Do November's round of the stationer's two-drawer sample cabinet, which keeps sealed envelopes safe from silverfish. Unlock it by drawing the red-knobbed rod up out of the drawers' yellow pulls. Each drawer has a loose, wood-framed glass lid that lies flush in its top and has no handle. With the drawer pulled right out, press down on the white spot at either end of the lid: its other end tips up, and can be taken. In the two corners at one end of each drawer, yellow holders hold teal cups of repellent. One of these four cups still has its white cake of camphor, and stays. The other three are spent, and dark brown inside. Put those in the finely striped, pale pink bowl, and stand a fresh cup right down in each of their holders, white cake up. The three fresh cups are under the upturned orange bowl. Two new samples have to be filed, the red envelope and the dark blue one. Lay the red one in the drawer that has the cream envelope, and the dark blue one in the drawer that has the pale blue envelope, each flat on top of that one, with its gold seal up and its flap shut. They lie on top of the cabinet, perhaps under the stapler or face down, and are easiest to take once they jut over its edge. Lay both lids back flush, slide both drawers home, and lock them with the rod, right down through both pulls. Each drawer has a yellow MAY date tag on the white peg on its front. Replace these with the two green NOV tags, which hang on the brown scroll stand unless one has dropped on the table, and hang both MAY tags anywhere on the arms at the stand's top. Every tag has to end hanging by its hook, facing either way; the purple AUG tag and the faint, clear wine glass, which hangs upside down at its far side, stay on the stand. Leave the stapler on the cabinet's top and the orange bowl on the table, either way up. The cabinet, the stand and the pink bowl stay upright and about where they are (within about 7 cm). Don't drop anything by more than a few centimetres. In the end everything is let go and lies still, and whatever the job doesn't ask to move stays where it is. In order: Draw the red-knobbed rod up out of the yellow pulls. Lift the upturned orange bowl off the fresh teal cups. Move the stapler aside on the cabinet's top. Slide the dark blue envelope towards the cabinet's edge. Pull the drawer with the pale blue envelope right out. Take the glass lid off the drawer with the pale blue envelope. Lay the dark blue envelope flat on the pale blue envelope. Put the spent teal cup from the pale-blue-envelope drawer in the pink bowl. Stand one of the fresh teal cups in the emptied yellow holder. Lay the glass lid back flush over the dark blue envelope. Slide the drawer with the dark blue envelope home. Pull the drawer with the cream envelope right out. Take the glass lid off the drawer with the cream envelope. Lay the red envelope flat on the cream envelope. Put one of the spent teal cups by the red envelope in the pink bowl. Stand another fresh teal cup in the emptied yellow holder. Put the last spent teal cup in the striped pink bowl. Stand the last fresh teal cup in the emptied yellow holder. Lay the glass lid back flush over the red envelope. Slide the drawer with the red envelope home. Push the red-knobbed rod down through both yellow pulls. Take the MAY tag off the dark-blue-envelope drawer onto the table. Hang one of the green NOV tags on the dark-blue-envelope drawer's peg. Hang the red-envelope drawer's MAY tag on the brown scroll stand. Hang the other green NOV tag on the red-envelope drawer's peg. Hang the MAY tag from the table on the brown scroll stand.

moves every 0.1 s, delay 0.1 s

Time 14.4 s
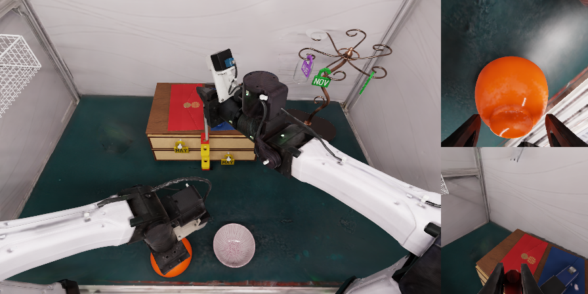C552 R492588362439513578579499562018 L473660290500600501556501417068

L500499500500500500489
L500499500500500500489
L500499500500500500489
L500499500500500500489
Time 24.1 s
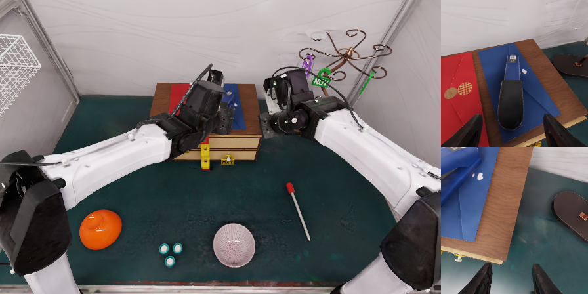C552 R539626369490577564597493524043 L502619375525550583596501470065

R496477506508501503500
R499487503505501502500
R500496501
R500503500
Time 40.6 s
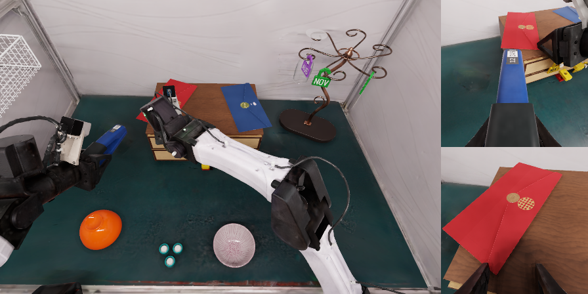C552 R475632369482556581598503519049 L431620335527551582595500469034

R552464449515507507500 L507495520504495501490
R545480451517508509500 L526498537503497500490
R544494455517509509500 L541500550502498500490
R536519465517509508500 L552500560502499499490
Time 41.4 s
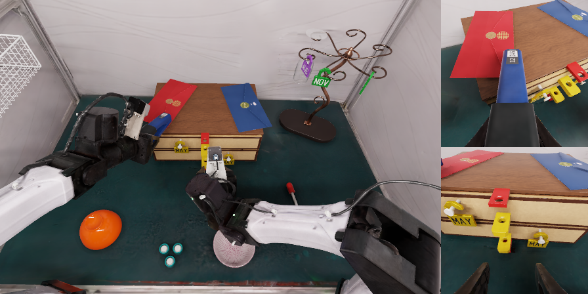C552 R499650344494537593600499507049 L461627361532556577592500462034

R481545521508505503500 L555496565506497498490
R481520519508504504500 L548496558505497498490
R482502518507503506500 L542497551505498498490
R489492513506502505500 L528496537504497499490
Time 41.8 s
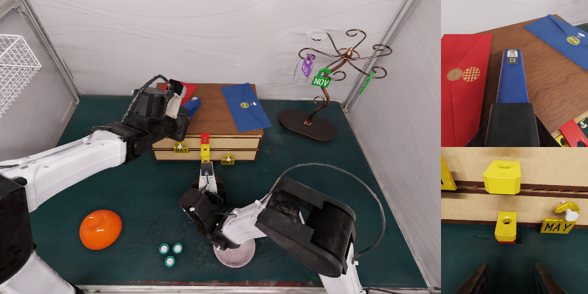C552 R495666348498534594600498503049 L480629379534553577592500460034

R495493508504501502500 L519495527504497499490
R497496505 L508496515503497500490
R498499504 L502497509502497500490
R499500504 L499498506502497500490
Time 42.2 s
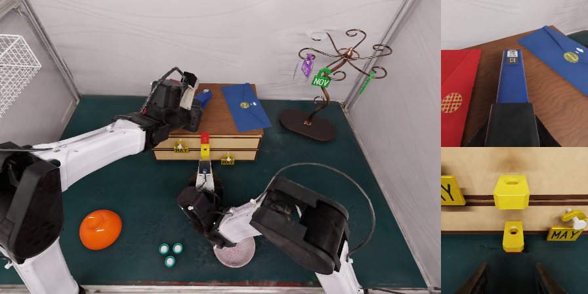C552 R494664349497531595600501502049 L485628384534552578592500460034

R499500504 L499499506502497500490
R499500503 L499499506502498500490
L500499506
L500499505
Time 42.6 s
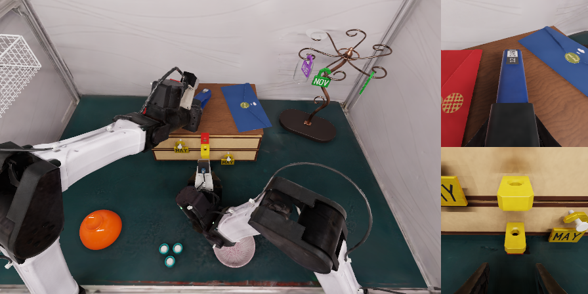C552 R493664350497530595600500503049 L485628385534551579592500461034

L500498504
L500497503
L501497502
L501498501
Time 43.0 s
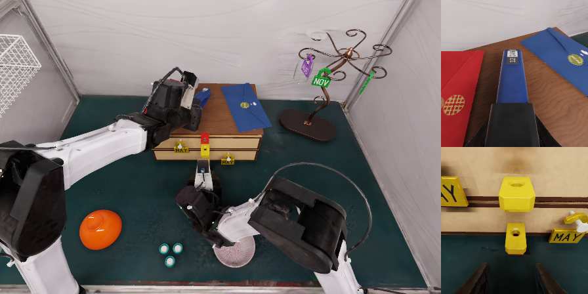C552 R493664350497530595600500503049 L485628386533550580592501462034

hold
hold
L500502499
L500502499
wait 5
L496502499
L492501498
L488501498
L487502497
L487502497
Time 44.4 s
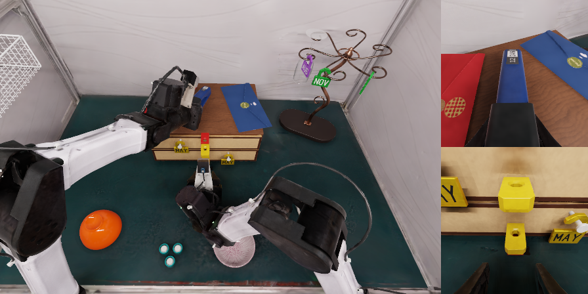C552 R493664350498530595600500503049 L484628386533550580592501462034

L489501497
L492497497
L494497496
L495496496
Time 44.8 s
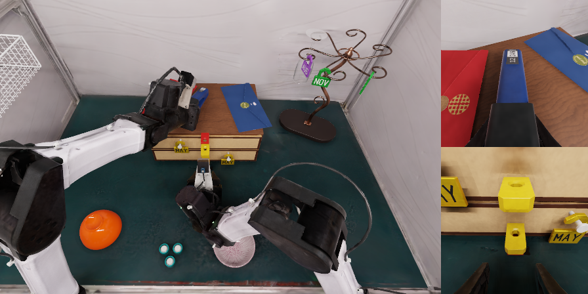C552 R493664350498530595600500503049 L483629386532551580593500463034

L494496496
L494495497
L496492498
L498490499
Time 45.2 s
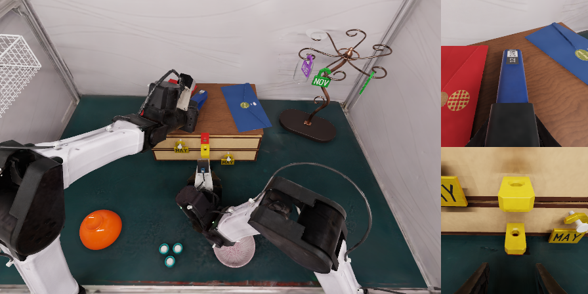C552 R493664350498530595600500503049 L481630386532552579592501462034

L500492499
L501496499
hold
L500503500
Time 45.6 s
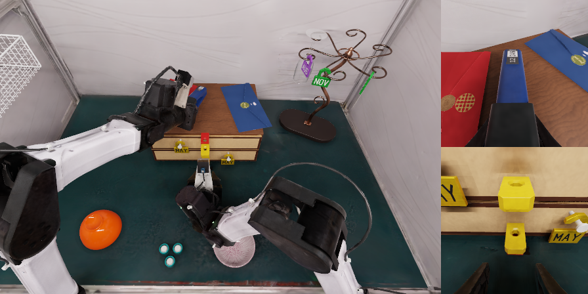C552 R493664350498530595600499503049 L481627385533550580592501462034

L500503500
L501504500
L500503500
L500503500
L500503500
L500503500
L500503500
L501502500
L501502500
R500502507 L501508501
R500503515 L501514501
R501504520 L501517501
R500504521 L501519501
R497502516499498501500 L502518502
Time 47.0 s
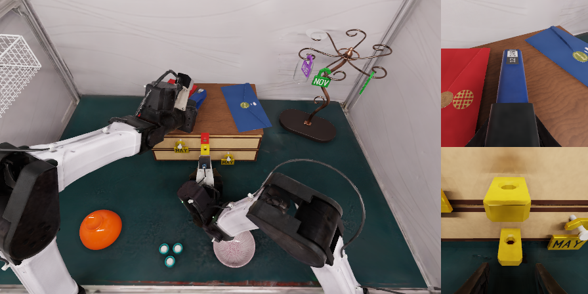C552 R495665355501531595600498500049 L481630385533550580592501462034

R494499513 L502518503
R493498507 L502516503
R495501502 L502514503
R496503499499497499493 L501512503498499501523
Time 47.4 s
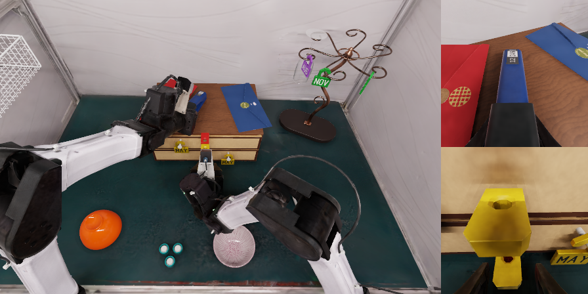C552 R495665359500530595600500500049 L481632385533549580592501462034

R496503499499498499493 L502510503498499501523
R497503499500498499486 L501511502498499501521
R497503499500498500486 L500516499495500502500
R497502499500498500486 L500519498494500503500
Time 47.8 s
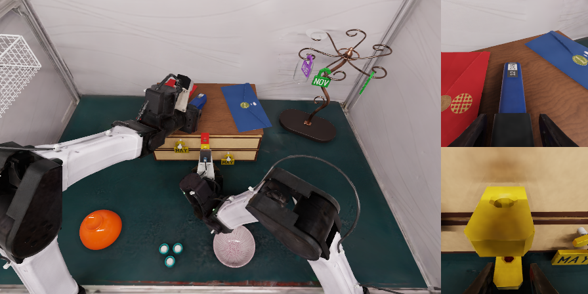C552 R494665359499531595600500501031 L482630386534546582592500462056

R499501499500499500486 L499518497494500503500
R501501499500500499486 L499513497495500502500
R501501499500501499486 L498507497497500501500
R501501499500501499493 L499503498
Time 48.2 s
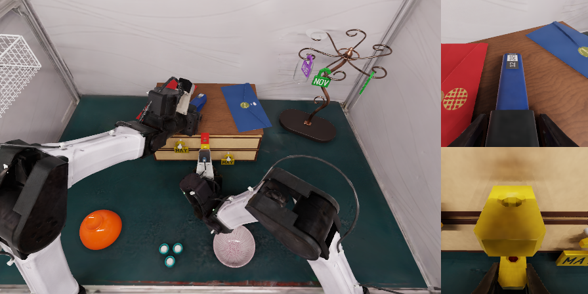C552 R493665359498531595600500502026 L482633386533549581592501462056

R501501499500501499493 L500503498
R503504499499501499493 L497498493498500501500
R505507498498502498490 L495492487497500502500
R508513487492502497490 L491483479496500502500
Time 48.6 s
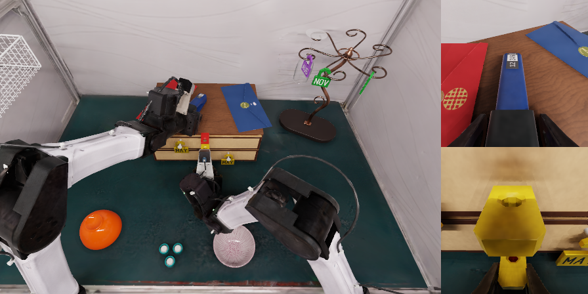C552 R493665359498531595600500502026 L481634386533550580592501462056

R510519475487502496490 L488474472497500502500
R514522454476502494490 L484467457497502502493
R515524433468501494490 L481466444497505504493
R515521420458500494490 L467479433493510508486
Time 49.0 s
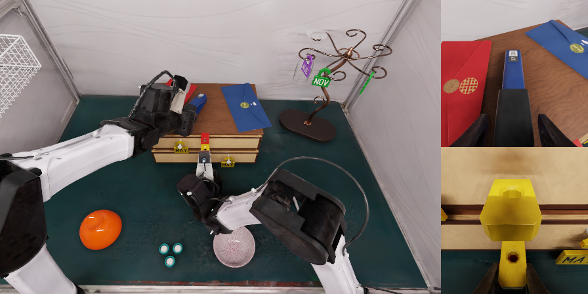C552 R493665352498541591600500502026 L477625376532554578592501461050

R514519414452500494490 L457492428490515511486
R512516417449500495490 L449506425488519511486
R511513419447500495490 L443514424486521510486
R510510424450499496490 L445515424488521506486
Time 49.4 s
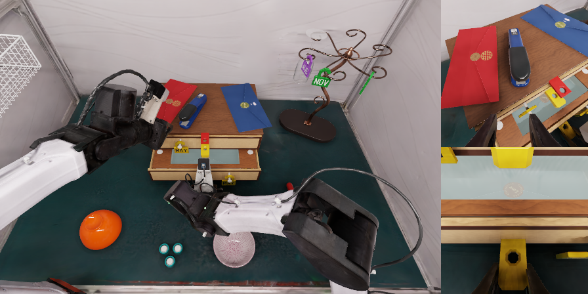C552 R494666335500571571600500501026 L460620356535563570587506451028

R508507427454499497490 L449513425490522502492
R507506436461499498490 L455511433493518499500
R506505443467499499490 L462510441495516497500
R505504448472498499490 L478509455497513496500
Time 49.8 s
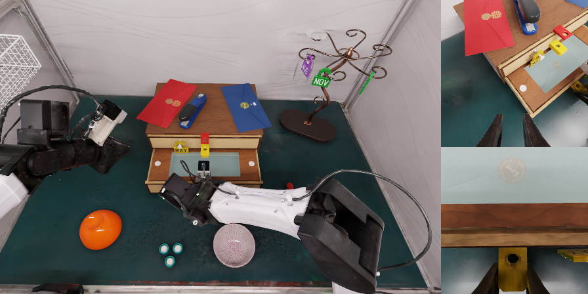C552 R494667325500588548600500500026 L439621338540568562582505442021

R505504451475498499490 L489509466498511495500
R505503454477498499490 L502506478499509496500
R504503456478499499490 L506504485500507496500
R504503459480499499490 L508502490500506497500
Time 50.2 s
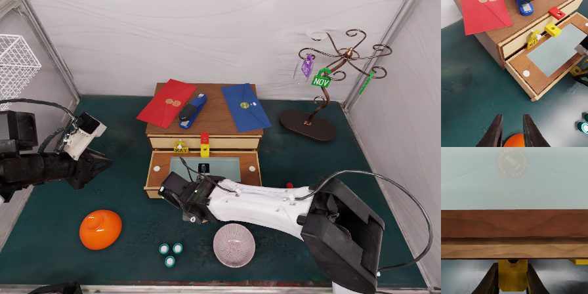C552 R494667321500592539600500501026 L435623332544569558578502438021

R504503462483499500490 L506502491501504497500
R504502466485499500490 L505502492501503497500
R504502467485499500490 L504502493501502497500
R504503467485499500490 L503500495
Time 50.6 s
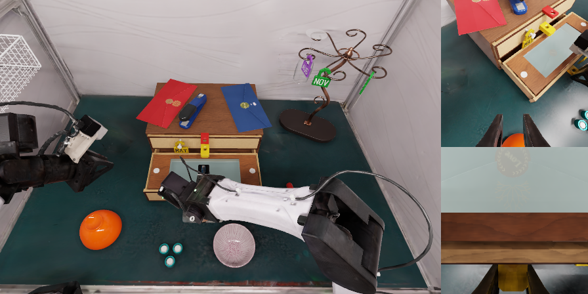C552 R494667320500593537600500501026 L436623331547568557577501436021

R504503467485499500490 L502499498
R504503470486500499490
R503502475489500500490
R503502482491500500490
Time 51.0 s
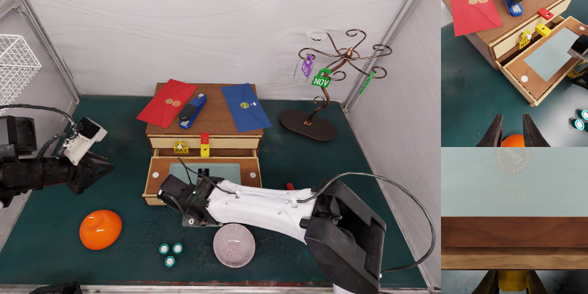C552 R494667314500595531600500501026 L436623330548567556576500435021

R503502489494500500490
R502502495496500500490
R502502498
R502502500
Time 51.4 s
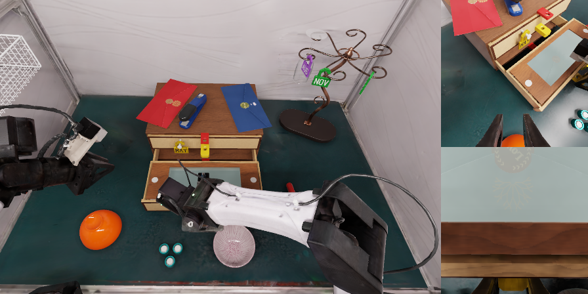C552 R494667311500596527600500502026 L436623330548567556576500435021

R502502501
R502502501
R502502501
R501502500
R501502499
R501502499
R501502499
R501502499
R501502499
R501502499499499500520 L502498504499494493520
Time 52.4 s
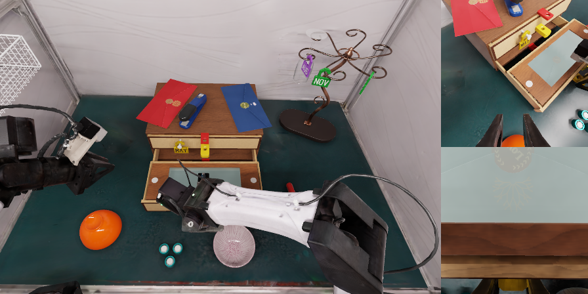C552 R494667311500596526600500502026 L436623330548567557576500435021

R501501500499499499520 L505495508498488485520
R502500503501500498515 L511497508495482473511
R500500500500500500500 L500500500500500500500
R500500500500500500500 L500500500500500500500
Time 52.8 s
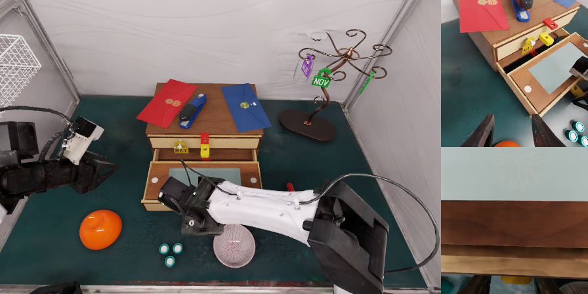C552 R493668307496599517600504502045 L437625331550563560582488444040

L499497501501502503500
R503500507504501498500 L499498502
R504499513508501497500 L499498502
R505498517510501496500 L499498502
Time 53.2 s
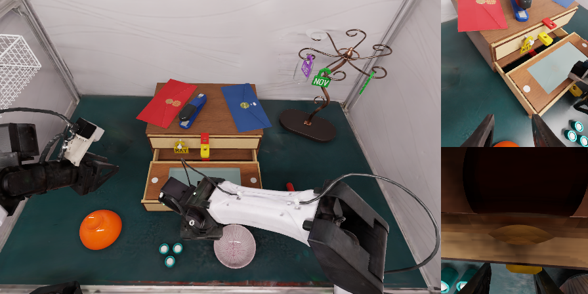C552 R492668303492599507600508502045 L437624330550563560581491442040

R505498518511501496500 L499498502
R505498518512501496500 L499498502
R505498518511501496500 L499498502
R505498518511501496500 L499498502
R505498517511501496500 L499498502
R504498516510501497500 L499498501
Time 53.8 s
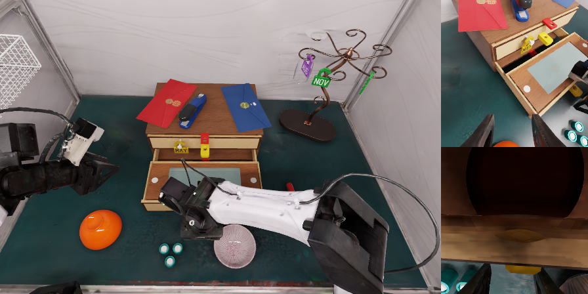C552 R492668304493599510600506502045 L437624331549563560581491443040

R503498513508500497500
R502499510506500498500
R501499506504500499500
R499499503
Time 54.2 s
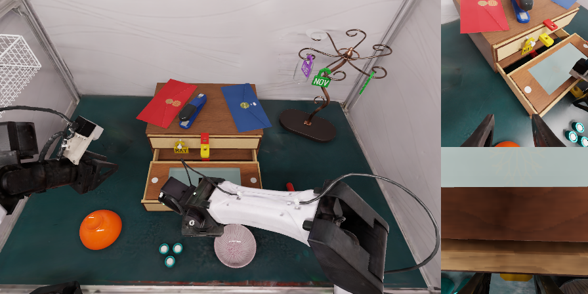C552 R493668307496599516600504501045 L437624331549563560581491443040

R498500501
R498500500
R498500499
R498500499
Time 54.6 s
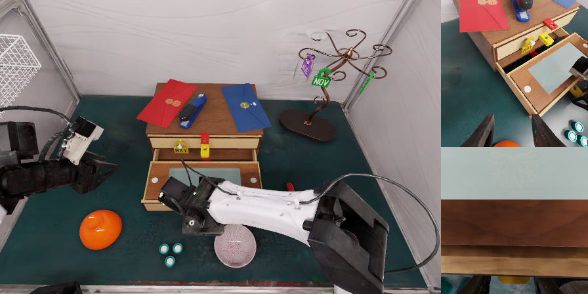C552 R494668308497598517600503501045 L437624331549563560581491443040

R499495498499499500493 L503497504500496493500
R501490497498500499493 L505494507499491486500
R501481497498498498486 L510497507497486475500
R500472497499497499487 L516502504495484467500
R499461500500489500486 L521506500491484460500
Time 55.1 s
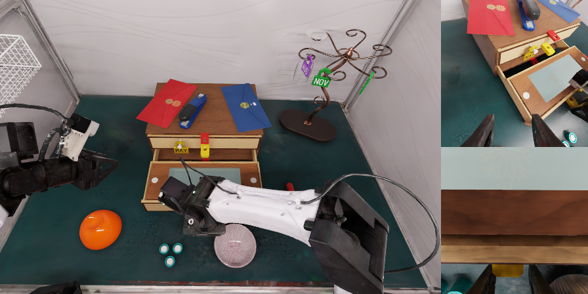C552 R495666307500599516600500503028 L437624332551558564585474455040

R502453502500482499486 L523502500491485456500
R511450512501469498486 L524499501489487453500
R519451520500460498489 L526498501489489452500
R531457530499453497492 L526499500487492454500
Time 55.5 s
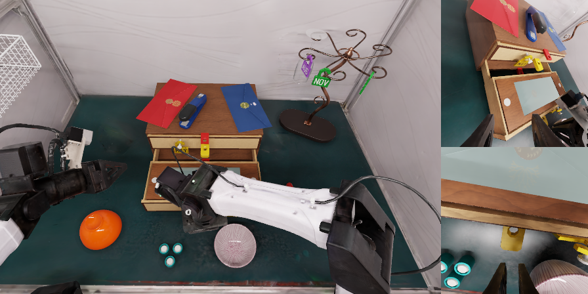C552 R497655309500599515596496527008 L442629332560544567573435478040

R537462535498449497494 L526500498486495456500
R539465537497446498500 L522500497487497462500
R538466538497444500500 L520503497487499467500
R537468538497443501500 L516502496491501476500
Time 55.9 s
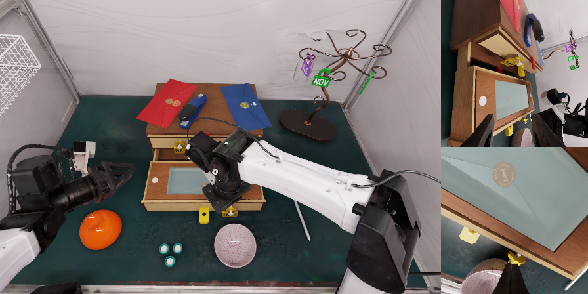C552 R512647322502599511574491566000 L448633332569531566543410497040

R536471538497443503500 L513501496494502483500
R532478535497444503500 L509498496499503490500
R529485533496447504500 L507498495501503494500
R519495524495453503500 L507500494501503497500
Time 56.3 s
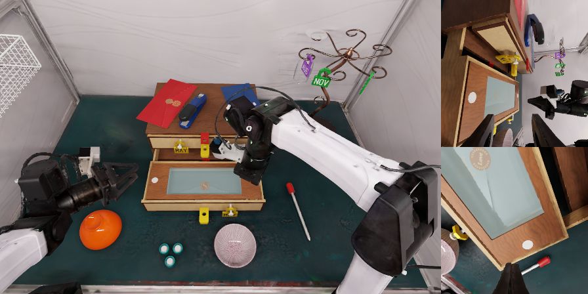C552 R527640336498600509535492593000 L449633332572526565531405503040

R513503517495460503500 L506502494501503498500
R504503508495470504500 L506503494501503499500
R499500505496479505500 L506503494501503499500
R494497503498487506500 L505503495
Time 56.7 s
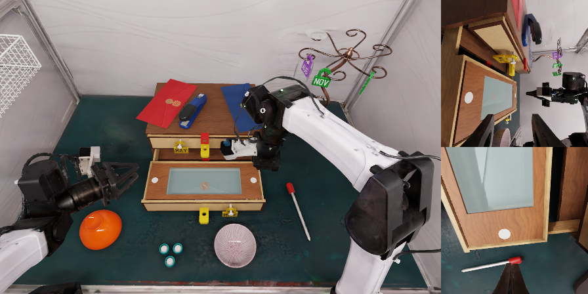C552 R532642341498600504503496600000 L450633331573524564530405503040

R493497502499493507500 L503501497
R493497501498497506500
R493497501498499506500
R493497501499500506500
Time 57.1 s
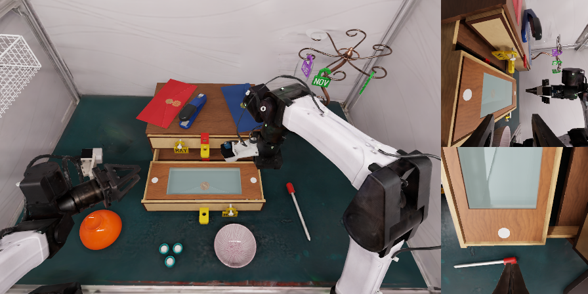C552 R532642341498600503497497600000 L451633331574524563529404501040

R493497501499500506500
R493498502499500505500
R494498502500500504500
R496499502
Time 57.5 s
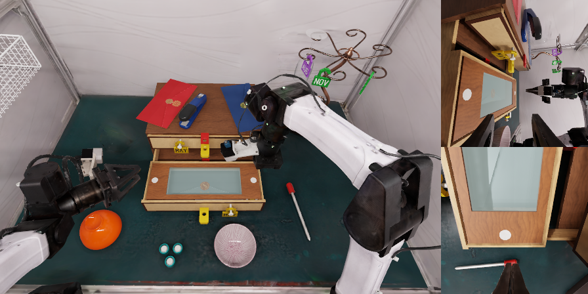C552 R531641341494600502497497600000 L451633331574524563529404501040

hold
hold
hold
hold
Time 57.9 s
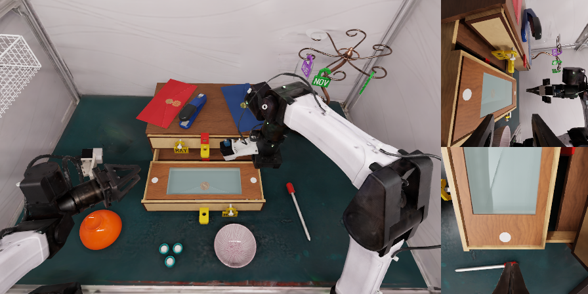C552 R530641341492600502497498600000 L451633331574524563529404501040

hold
L500501499
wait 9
R500501496499501498500
R499501490497501494500
R499502487497501492500
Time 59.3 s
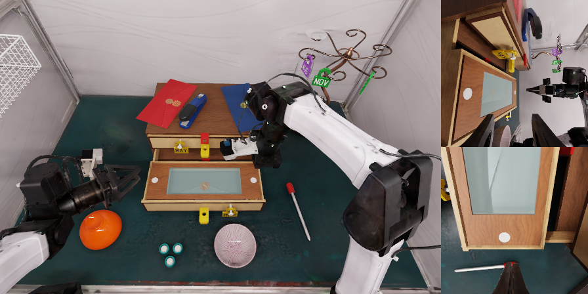C552 R531641341493600502498498600000 L451634330574524563529404502040

R499501489497501493500
R498497492499500496500
R499495496
R499495498
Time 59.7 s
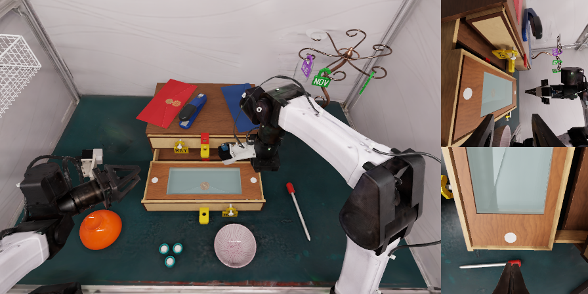C552 R531643339498600499498501600000 L451634330574524563529404502040

R498495498
R498495498
R498495498
R498497498
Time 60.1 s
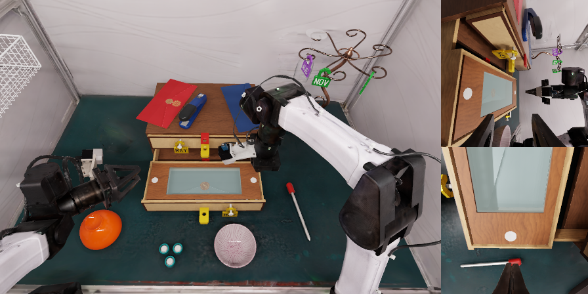C552 R531642339499600500498500600000 L451634330574524563529404502040

R499498499
hold
hold
hold
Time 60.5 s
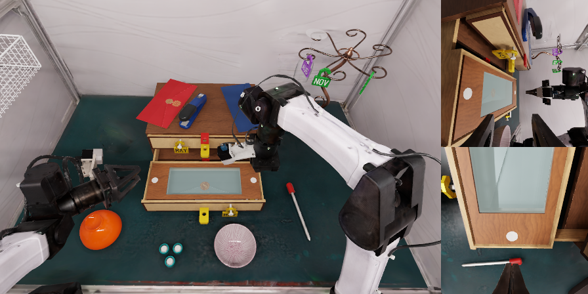C552 R530642339499600500498500600000 L451634330574524563529404502040

R498508503502500501500
R496517506503500501500
R498529503
R500535501501500500500
R500530500
R498520503
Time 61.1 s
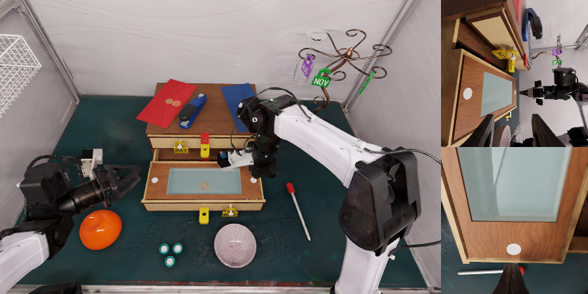C552 R531651338501600498498502600000 L451634330574524563529404502040

R498515503503500502500
R499513501
R499512499
R500514497
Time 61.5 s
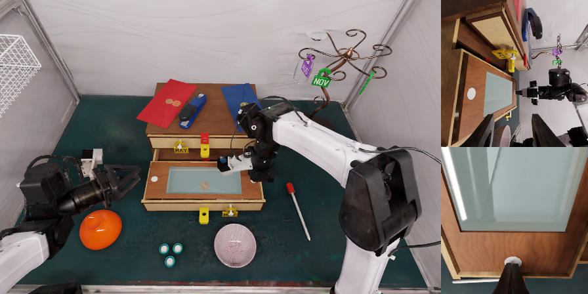C552 R531654338500600500498500600000 L451634330574524563529404502040

R501516495
R502519493499500499500
R501517493
R501513494
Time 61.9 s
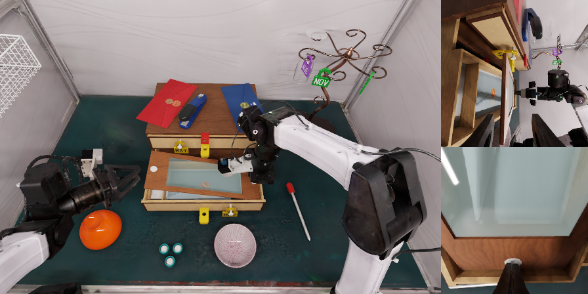C552 R531656338499600502498498600000 L451634330574524563529404502040

R501512494
R502512493497500499500
R502512493497500499500
R502512493497500499500
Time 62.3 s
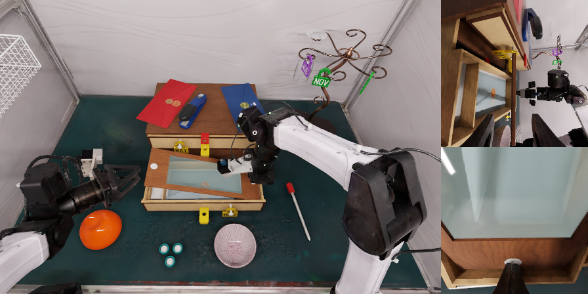C552 R531656338499600503498497600000 L451634330574524563529404502040

R502511494497500499500
R502511493496499499500
R502512493496499499500
R502512493496499499500
R502511494497500499500
R502512493496500499500
R502512493496499499500
R502511493496499499500
R502511493496499499500
R502511493496500499500 L499499502501498500500
R502512494496500499500 L498496504502497500500
R501512494497499499500 L502497509503497500500
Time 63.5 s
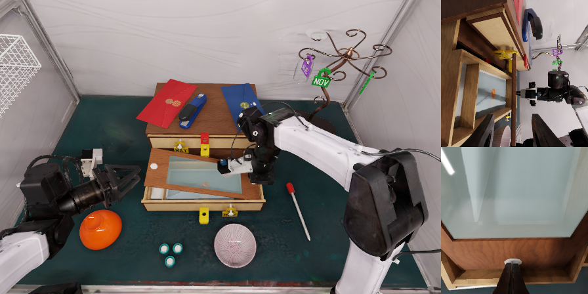C552 R531656338499600503498497600000 L451634331573524564530405502040

R501511494497499499500 L506497514504497499500
R502511493496500499500 L516504518502499499500
R502512493496500499500 L521510521500500499500
R502511493496499499500 L518507520
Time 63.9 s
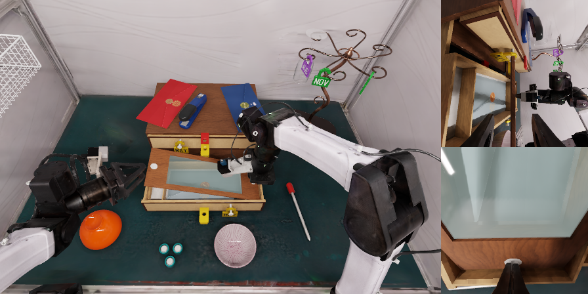C552 R531656338499600503498497600000 L456637334574525562530405501040

R502511494496499499500 L512500519502498499500
R502511493496499499500 L506491518504497498500
R501512494497500499500 L506489517504498498500
R501511494497500499500 L503490514504498498500
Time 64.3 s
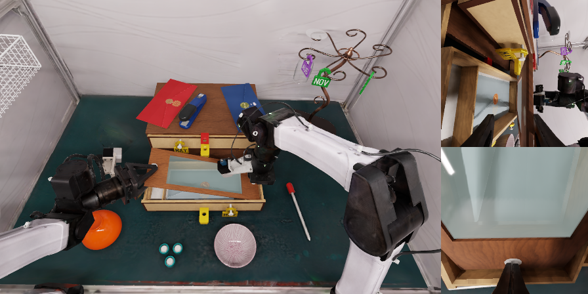C552 R531656338499600503498497600000 L460640336574526562531405503040

R501511494497499499500 L501490511503498499500
R502512493496499499500 L500491509503498499460
R502512493496499499500 L500491508502499499460
R502512493496499499500 L500491508502499498483
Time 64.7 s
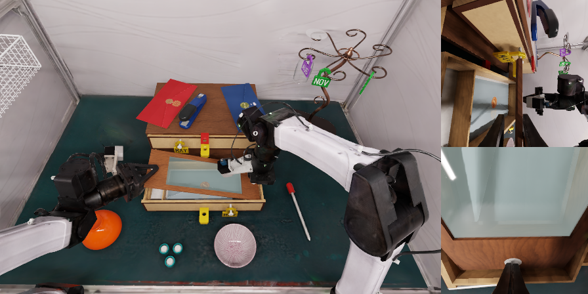C552 R531656338499600503498497600000 L461638337574524562529404502006

R501512494496499499500 L499496506501499500495
R501512494496500499500 L498498505501499500495
R501512494496500499500 L498498505501499500495
R501512493496500499500 L499498505
